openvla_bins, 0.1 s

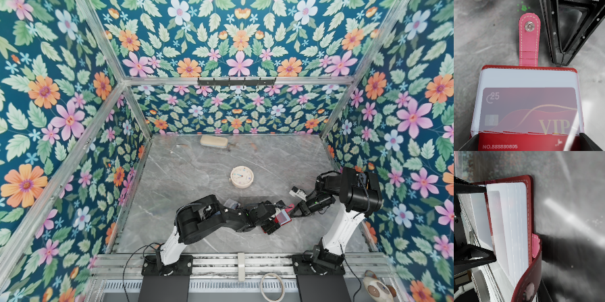R 321 312 896, -77 55 34, 56 31 77, 8. L 222 316 888, 66 18 73, 44 69 -57, 84. Camera 911, 0 -62 -78

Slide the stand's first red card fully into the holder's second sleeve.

128 126 126 128 128 127 44 128 128 128 130 132 125 171
